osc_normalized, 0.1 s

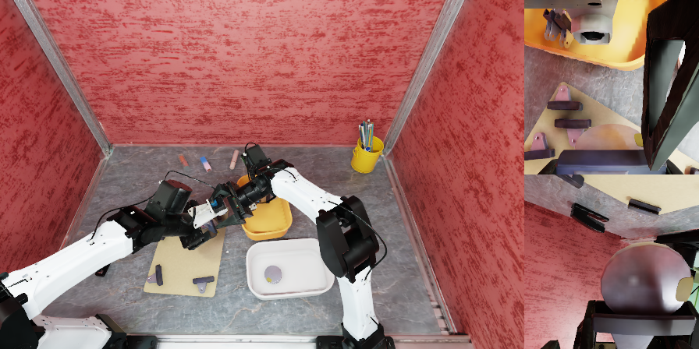R 302 64 190, -30 84 -45, -86 -44 -25, 65. L 279 84 171, 43 -45 -78, -87 -44 -22, 59. Camera -128 -62 888, 63 0 -77, 0 -100 0

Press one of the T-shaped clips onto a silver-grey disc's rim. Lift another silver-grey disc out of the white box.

[0.013, -0.045, 0.033, -0.012, 0.002, 0.005, -0.45, 0.000, 0.000, -0.003, -0.012, 0.011, 0.025, 0.63]
